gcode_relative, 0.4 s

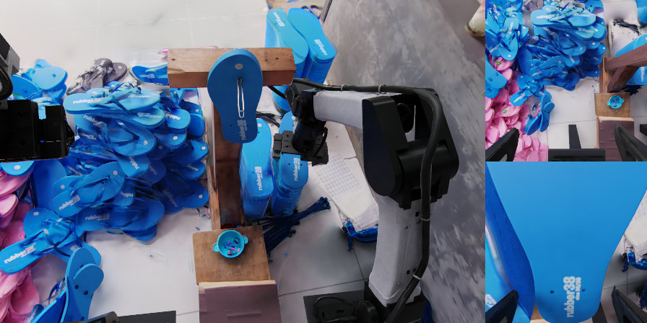R 390 -177 228, -1 -1 -100, -20 -98 1, 91. L 271 285 579, 45 0 -89, 1 -100 1, 92. Camera 23 41 951, 46 -9 -88, -10 -99 5

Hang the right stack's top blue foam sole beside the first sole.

T1 G91 G1 X-0.3 Y0.2 Z-6.5 A0.0 B0.0 C0.0 S91.8
T2 G91 G1 X0.0 Y0.0 Z0.0 A0.0 B0.0 C0.0 S91.8
